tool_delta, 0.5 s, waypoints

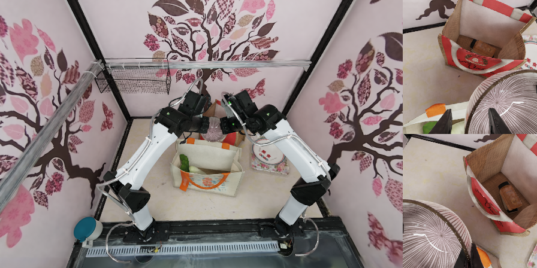R 103 523 483, -33 74 58, 92 11 38, 5. L 5 518 481, 30 72 62, 94 -13 -31, 35. Camera 878, 1 77 64, 100 -1 0

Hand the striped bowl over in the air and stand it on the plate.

R477560488502483504495 L457445429502492453501
